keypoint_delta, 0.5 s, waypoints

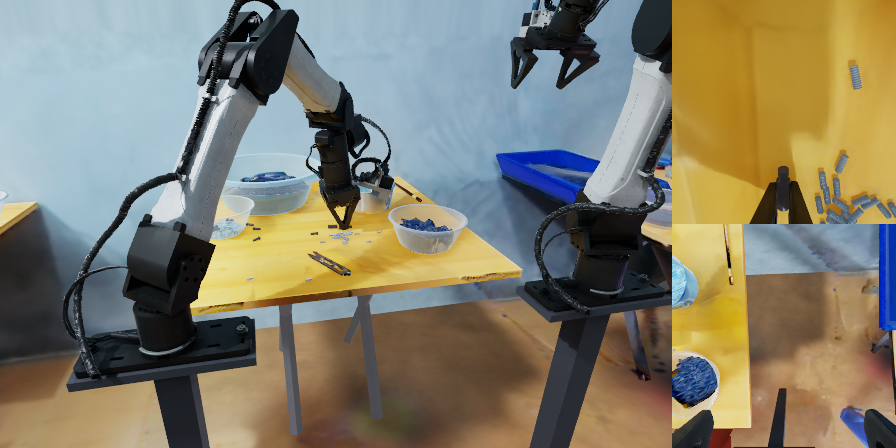R 385 50 812, -10 90 42, 98 2 18, 94. L 17 333 790, 14 99 3, 22 0 -98, 8. Camera 346, 0 39 92, 100 0 0

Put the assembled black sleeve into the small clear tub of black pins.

R500500500 L556408474488502507491502492
